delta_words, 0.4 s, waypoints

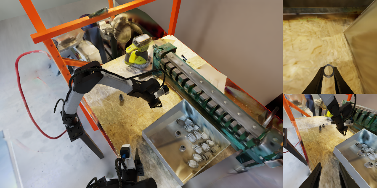R -34 689 171, 3 38 92, 99 -16 3, 39. L 119 840 490, 62 78 3, 31 -22 -92, 25. Camera 875, 1 83 56, 100 -1 0

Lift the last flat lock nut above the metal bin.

R up 1 away 4 tipnear 1 ccw 19 tipright 47 close 1 L left 32 up 60 near 29 tipnear 20 ccw 8 tipright 6 close 25
